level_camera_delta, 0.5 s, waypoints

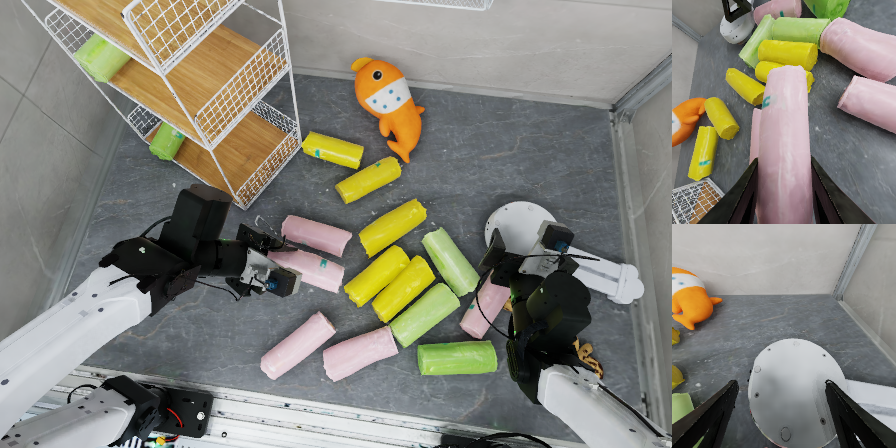R 337 639 181, 22 39 89, 97 -1 -24, 88. L -87 617 137, 71 70 10, -28 41 -87, 44. Camera 723, 0 95 32, 100 0 0

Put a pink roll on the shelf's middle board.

R500500500 L471486490486487501497
